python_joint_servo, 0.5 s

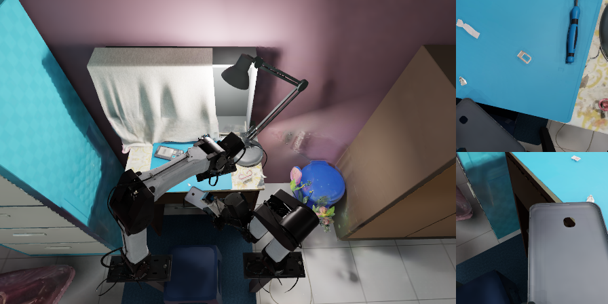R joints 41 90 6 50 -19 -8, 195 8 31, 40 76 -52, 87 -49 -5, 1. L joints -48 105 90 -61 -18 -62, 307 -27 148, 37 5 -93, 27 -96 6, 95. Camera -168 -46 977, 55 -3 -83, -3 -100 2
right.servo_j([0.710, 1.562, 0.111, 0.873, -0.324, -0.147])
right.gripper.move(0.001)
left.servo_j([-0.830, 1.838, 1.566, -1.068, -0.309, -1.078])
left.gripper.move(0.095)

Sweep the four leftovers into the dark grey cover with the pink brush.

right.servo_j([0.227, 1.690, 0.136, 0.567, -1.044, -0.923])
right.gripper.move(0.000)
left.servo_j([-0.965, 2.290, 2.042, -1.162, -0.362, -1.400])
